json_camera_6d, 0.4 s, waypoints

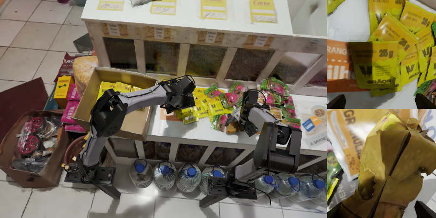R 407 71 985, 34 26 91, 50 76 -40, 91. L 91 -17 981, 29 17 94, 93 -27 -24, 92. Camera 919, 2 -52 -85
{"right": {"position": [0.407, 0.071, 0.985], "rotation": [0.796, -0.592, -0.129, 0.503, 0.764, -0.404], "gripper": 0.091}, "left": {"position": [0.091, -0.017, 0.981], "rotation": [-0.214, -0.947, 0.240, 0.933, -0.271, -0.237], "gripper": 0.092}}

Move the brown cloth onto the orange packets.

{"right": {"position": [0.395, 0.066, 0.987], "rotation": [0.859, -0.507, 0.067, 0.488, 0.775, -0.401], "gripper": 0.092}, "left": {"position": [0.091, -0.018, 0.980], "rotation": [-0.214, -0.947, 0.239, 0.933, -0.271, -0.237], "gripper": 0.092}}
